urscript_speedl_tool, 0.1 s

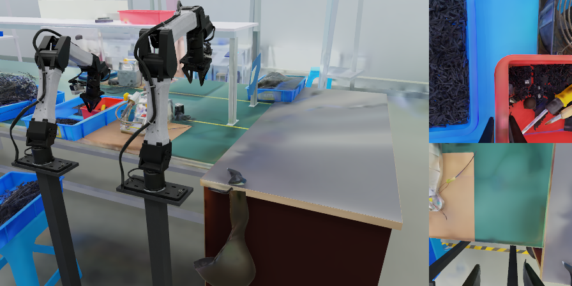R -68 289 1250, 0 95 32, 92 13 -38, 39. L -583 488 1534, -30 92 26, 34 -15 93, 13. Camera 556, 0 40 92, 100 0 0

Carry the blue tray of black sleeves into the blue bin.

speedl(in_tool([0.000, 0.000, 0.000, 0.00, 0.00, 0.00]), a=5) # right
rq_move(145) # right
speedl(in_tool([0.001, 0.018, 0.020, 0.03, 0.00, 0.01]), a=5) # left
rq_move(255) # left
